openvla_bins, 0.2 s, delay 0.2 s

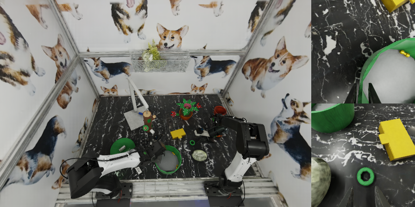R 286 245 900, -69 53 49, -11 -75 65, 31. L 4 318 833, 25 27 93, 94 15 -30, 18. Camera 893, -1 -66 -75

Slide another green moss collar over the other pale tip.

128 128 128 128 128 128 86 128 128 128 127 129 129 242
